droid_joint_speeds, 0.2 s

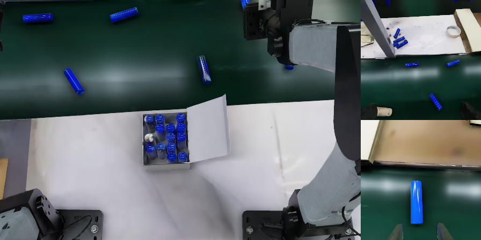R joints 5 104 49 13 -2 -2, 449 -181 41, 73 11 -68, 14 -99 -1, 38. L joints 19 52 64 -49 14 11, 274 276 291, 81 1 -59, 1 -100 -1, 92. Camera -21 -26 685, 33 2 -94, 1 -100 -2

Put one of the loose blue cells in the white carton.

[0.00, 0.06, -0.04, 0.13, 0.00, 0.00, 0.59, 0.00, 0.00, 0.00, 0.00, 0.00, 0.00, 0.00]
